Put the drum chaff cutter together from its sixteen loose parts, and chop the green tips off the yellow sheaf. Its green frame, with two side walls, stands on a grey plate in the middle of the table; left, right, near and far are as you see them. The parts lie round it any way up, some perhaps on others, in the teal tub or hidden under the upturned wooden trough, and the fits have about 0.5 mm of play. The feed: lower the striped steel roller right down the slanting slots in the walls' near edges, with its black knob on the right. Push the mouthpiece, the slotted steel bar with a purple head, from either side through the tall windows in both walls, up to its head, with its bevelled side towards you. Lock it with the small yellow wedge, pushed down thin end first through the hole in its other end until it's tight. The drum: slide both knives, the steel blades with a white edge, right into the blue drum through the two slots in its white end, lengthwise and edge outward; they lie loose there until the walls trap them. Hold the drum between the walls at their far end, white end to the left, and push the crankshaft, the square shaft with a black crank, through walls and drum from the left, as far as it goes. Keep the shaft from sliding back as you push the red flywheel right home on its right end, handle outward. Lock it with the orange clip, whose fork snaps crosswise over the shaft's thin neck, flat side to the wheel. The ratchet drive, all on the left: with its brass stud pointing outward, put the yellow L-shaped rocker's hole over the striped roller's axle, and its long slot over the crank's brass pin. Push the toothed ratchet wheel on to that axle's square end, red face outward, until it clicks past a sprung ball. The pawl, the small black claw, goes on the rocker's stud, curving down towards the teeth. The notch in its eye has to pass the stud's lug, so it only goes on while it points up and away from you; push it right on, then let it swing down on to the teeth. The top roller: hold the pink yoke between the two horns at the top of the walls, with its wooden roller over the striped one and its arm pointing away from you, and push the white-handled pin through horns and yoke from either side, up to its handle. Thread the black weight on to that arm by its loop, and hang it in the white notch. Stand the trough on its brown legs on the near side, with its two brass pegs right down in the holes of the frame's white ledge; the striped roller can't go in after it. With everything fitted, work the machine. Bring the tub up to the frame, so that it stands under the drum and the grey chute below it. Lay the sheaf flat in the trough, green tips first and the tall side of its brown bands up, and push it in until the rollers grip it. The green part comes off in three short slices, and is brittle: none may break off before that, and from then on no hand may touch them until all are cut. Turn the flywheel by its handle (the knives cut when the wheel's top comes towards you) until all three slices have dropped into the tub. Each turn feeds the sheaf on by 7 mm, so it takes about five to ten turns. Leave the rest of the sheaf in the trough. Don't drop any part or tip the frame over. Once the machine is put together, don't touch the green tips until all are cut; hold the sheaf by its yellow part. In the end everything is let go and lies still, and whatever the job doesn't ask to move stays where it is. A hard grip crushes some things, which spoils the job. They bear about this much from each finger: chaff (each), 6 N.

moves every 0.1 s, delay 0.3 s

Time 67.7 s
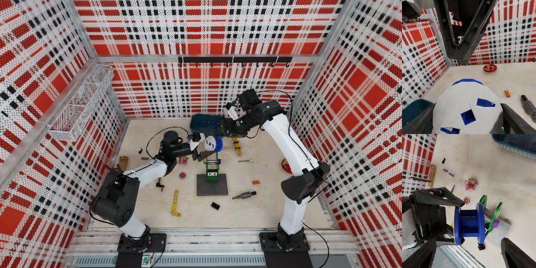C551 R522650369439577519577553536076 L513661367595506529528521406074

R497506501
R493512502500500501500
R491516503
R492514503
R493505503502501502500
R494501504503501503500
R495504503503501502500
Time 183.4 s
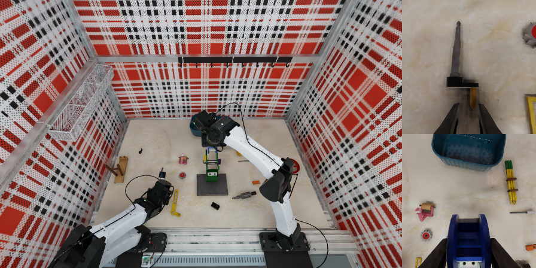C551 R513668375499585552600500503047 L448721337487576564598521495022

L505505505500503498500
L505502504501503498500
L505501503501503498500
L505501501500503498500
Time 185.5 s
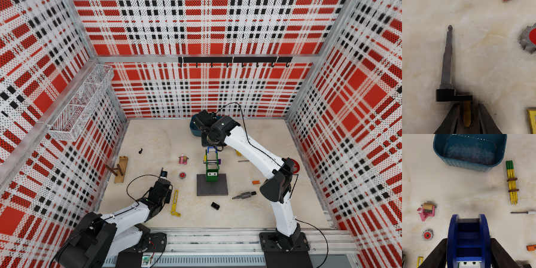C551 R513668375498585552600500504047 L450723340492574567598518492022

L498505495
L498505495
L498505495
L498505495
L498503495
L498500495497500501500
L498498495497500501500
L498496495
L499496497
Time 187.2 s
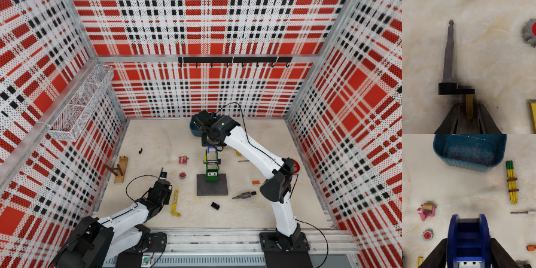C551 R513668375498585552600500504047 L449723338491576564598519491022

L502496504
L502496504
L502496504
L502496504
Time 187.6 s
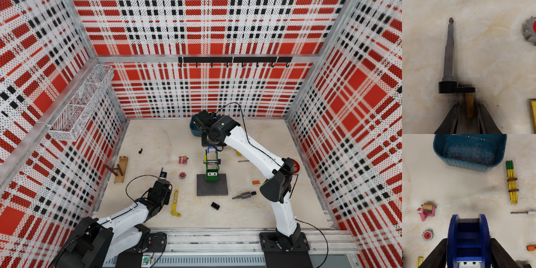C551 R513668375498585552600500504047 L449723338491577564598519491022

L502496504
L502496504
L501497503
L501497503
L501498502
L501499502
hold
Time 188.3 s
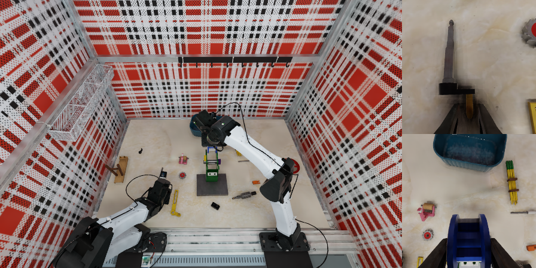C551 R513668375498585552600500504047 L449723339491576564598519491022

hold
hold
hold
L499503499
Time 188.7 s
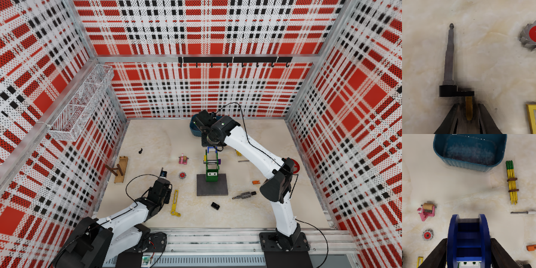C551 R513668375498585552600500504047 L449722339491575565598518492022

L499506499500500501500
L499506499
L498505498
L498505497
L497505496
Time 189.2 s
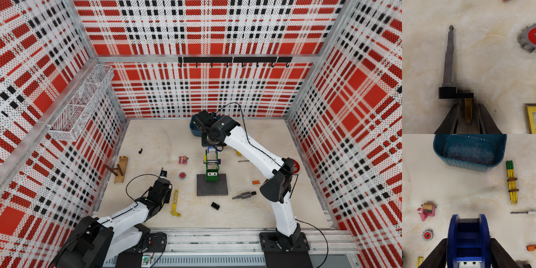C551 R513668375498585552600500504047 L450722340492575566598518492022

L497506495
L497506495
L497506495
L496505495
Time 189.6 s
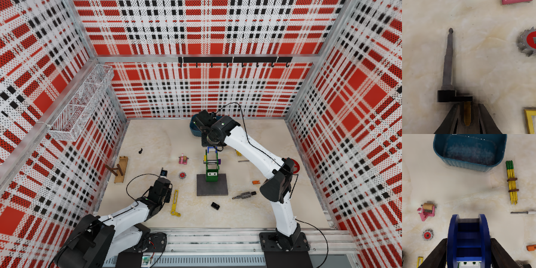C551 R513668375498585552600500504047 L450722341492574566598518492022

L497503497
L498502498
hold
hold
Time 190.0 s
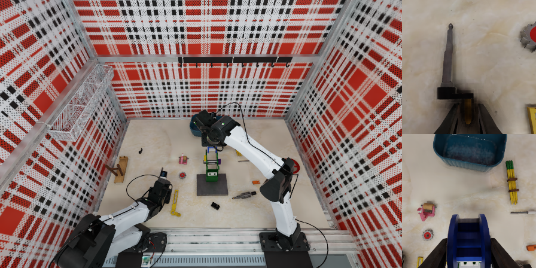C551 R513668375498585552600500504047 L449723340491575565598518492022

L499501499500500501478
L499501499499500501478
L500500499499500500491
L500500499499500500493
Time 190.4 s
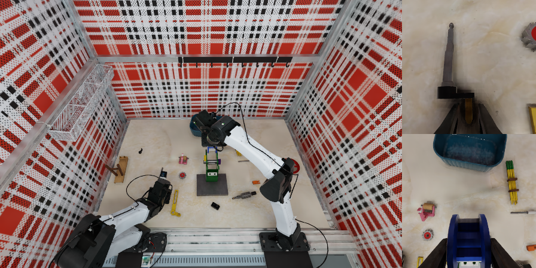C551 R513668375498585552600500504047 L449723339491575566598519492009

L500500499499500500493
L500500499499500500493
L501492499
L501484499
L502468502499503499493
L504453508500506498493
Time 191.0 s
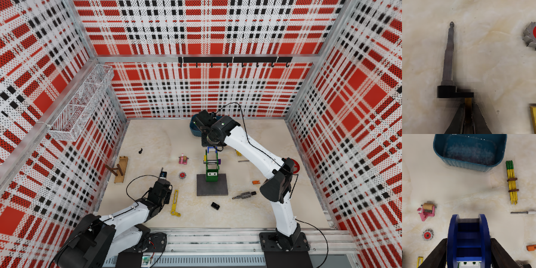C551 R513668375498585552600500504047 L449723339490576565598519492008

L510444518500517495493
L512444523499526494493
L516455522496535493493
L523461522496542492493
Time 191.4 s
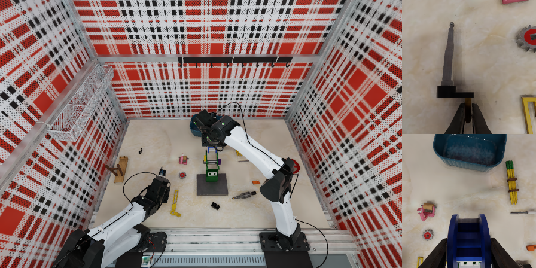C551 R513668375498585552600500504047 L449713340494576565598518489008

L528465522497545491493
L530465524499547489493
L531465524501547488493
L530466525502546487493
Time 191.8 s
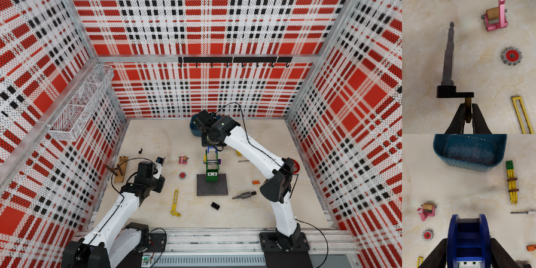C551 R513668375498585552600500504047 L449702348517582554590509458008

L529469523503546486493
L527471521502545485493
L526475518501544485493
L525478516501543484493
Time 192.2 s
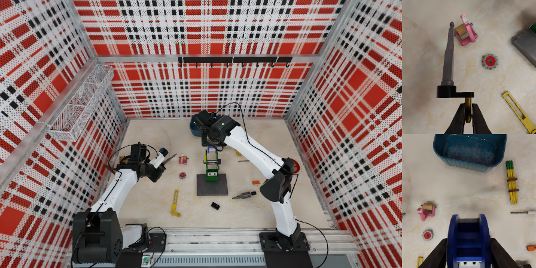C551 R513668375498585552600500504047 L453697355540583540571500430008

L526484513500543483493
L525490511498542483493
L529493507498535484493
L533494501497529484493
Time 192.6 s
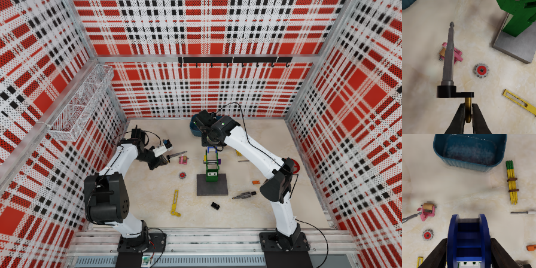C551 R513668375498585552600500504047 L457694364557580516538492408008

L538489494498519486493
L542486494498511487493
L537484494499504488493
L531485498499501489493
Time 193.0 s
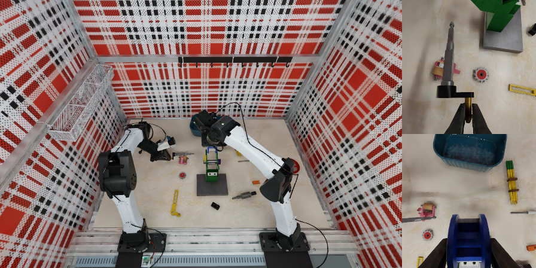C551 R513668375498585552600500504047 L464697368564577494506488401008

L522485500499499490493
L516486501499498490493
L513486500499498490493
L513486500499498490493
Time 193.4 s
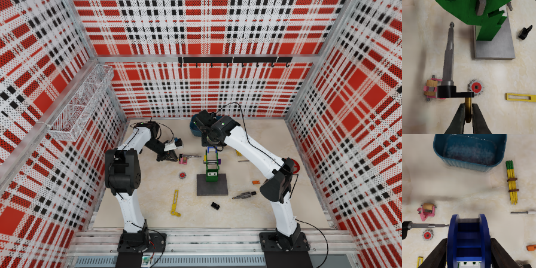C551 R513668375498585552600500504047 L470697367565576492501488401008

L513486500499498491493
L512486499499498491493
L511487499499499491493
L510488499500500492493
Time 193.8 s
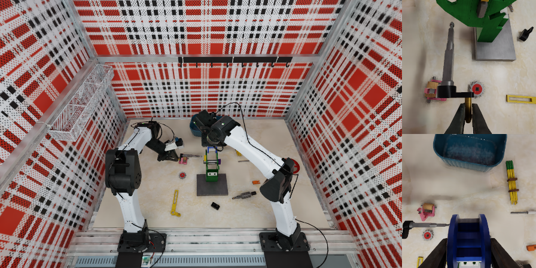C551 R513668375498585552600500504047 L470696368565575492502488401008

L507490499500500494493
L505493499500500497493
L502495499
L500497499
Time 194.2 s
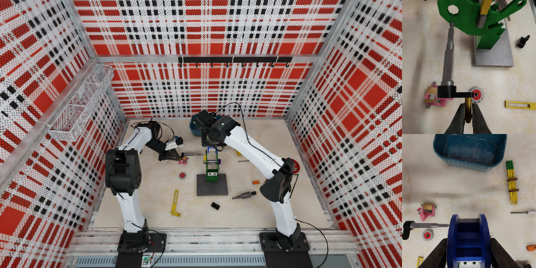C551 R513668375498585552600500504047 L472694368570571492502486401008

L499497500
L499498500
hold
hold
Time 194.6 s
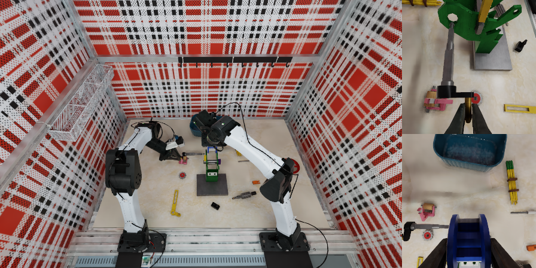C551 R513668375498585552600500504047 L473694367571570492502486401008

hold
hold
hold
hold
hold
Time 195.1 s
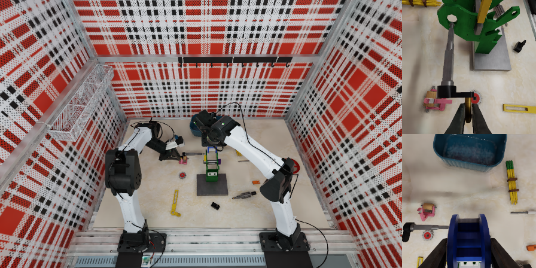C551 R513668375498585552600500504047 L473693367571570492502486401008

hold
R500503501
R501506502499501499490
R501506502
R501506503
R501508503499501500490
R501508503
